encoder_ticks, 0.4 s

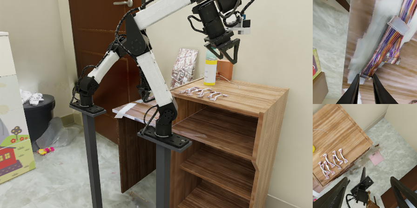R joints -57 66 93 -90 -8 -16, 135 -416 394, 37 -31 -88, -64 -77 0, 94. L joints 1 142 105 -56 0 -16, 449 255 17, -5 0 -100, 29 -96 -1, 28. Camera -644 -741 523, 73 59 -35, 63 -77 0
1395,2795,3108,1027,1954,1872,94,2056,3669,3247,1413,2051,1860,28

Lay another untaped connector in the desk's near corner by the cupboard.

1395,2795,3108,1027,1954,1872,94,2057,3637,3268,1378,2053,1861,24
